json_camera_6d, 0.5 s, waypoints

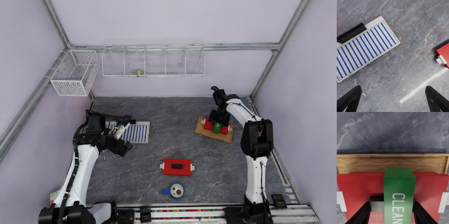R 290 69 1015, 5 50 86, 94 27 -21, 59. L -215 140 798, 31 16 94, 83 44 -34, 94. Camera 894, 1 -64 -77
{"right": {"position": [0.290, 0.069, 1.015], "rotation": [0.338, -0.821, 0.460, 0.940, 0.269, -0.211], "gripper": 0.059}, "left": {"position": [-0.215, 0.140, 0.798], "rotation": [0.465, -0.886, -0.003, 0.831, 0.437, -0.344], "gripper": 0.094}}

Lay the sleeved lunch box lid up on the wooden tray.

{"right": {"position": [0.287, 0.079, 1.032], "rotation": [0.329, -0.834, 0.444, 0.943, 0.265, -0.201], "gripper": 0.019}, "left": {"position": [-0.215, 0.140, 0.798], "rotation": [0.465, -0.886, -0.004, 0.831, 0.438, -0.343], "gripper": 0.095}}
